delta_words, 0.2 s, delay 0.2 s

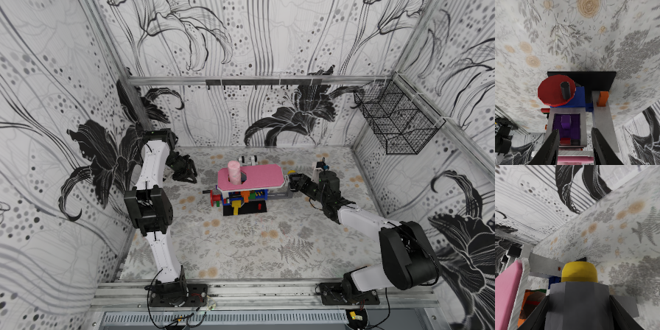R 205 732 530, -48 40 78, 69 72 5, 57. L -225 697 515, 42 91 4, -8 -1 100, 31. Camera 895, 0 77 64, 100 1 0

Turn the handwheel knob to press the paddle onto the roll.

R left 1 up 3 away 2 tipaway 1 close 41 L right 1 near 10 tipnear 2 tipright 1 open 1
